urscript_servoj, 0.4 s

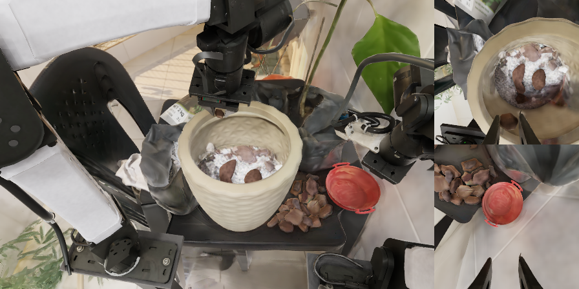R joints -2 65 34 -38 5 -57, 233 -252 251, 36 -10 -93, 75 -57 35, 28. L joints -42 90 82 -77 -15 -41, 246 68 362, 24 15 -96, 1 -99 -15, 19. Camera -112 -13 707, 61 16 -77, 16 -98 -8
servoj([-0.0327, 1.1274, 0.5890, -0.6719, 0.0939, -0.9880]) # right
rq_move(178) # right
servoj([-0.7394, 1.5792, 1.4257, -1.3413, -0.2688, -0.7128]) # left
rq_move(203) # left

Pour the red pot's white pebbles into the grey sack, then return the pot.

servoj([-0.0669, 1.1021, 0.8267, -0.8715, 0.0517, -0.8633]) # right
rq_move(179) # right
rq_move(255) # left
